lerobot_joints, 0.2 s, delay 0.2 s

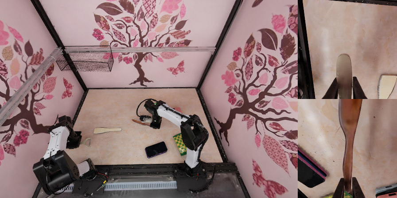R joints 36 106 82 -67 0 -38, 274 -106 89, 0 -1 -100, 96 -28 0, 11. L joints 29 70 48 -65 -7 -64, 158 416 90, -2 13 -99, 100 5 -2, 19. Camera -127 -41 893, 64 -2 -77, -3 -100 0
{"right_j1.pos": 36.1, "right_j2.pos": 106.0, "right_j3.pos": 82.3, "right_j4.pos": -66.6, "right_j5.pos": 0.1, "right_j6.pos": -37.9, "right_grip.pos": 11, "left_j1.pos": 29.4, "left_j2.pos": 70.0, "left_j3.pos": 47.7, "left_j4.pos": -65.0, "left_j5.pos": -7.1, "left_j6.pos": -64.0, "left_grip.pos": 21}

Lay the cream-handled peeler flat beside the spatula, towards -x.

{"right_j1.pos": 36.1, "right_j2.pos": 106.0, "right_j3.pos": 82.3, "right_j4.pos": -66.6, "right_j5.pos": 0.1, "right_j6.pos": -37.9, "right_grip.pos": 0, "left_j1.pos": 9.9, "left_j2.pos": 74.2, "left_j3.pos": 48.7, "left_j4.pos": -65.6, "left_j5.pos": -11.2, "left_j6.pos": -83.7, "left_grip.pos": 1}
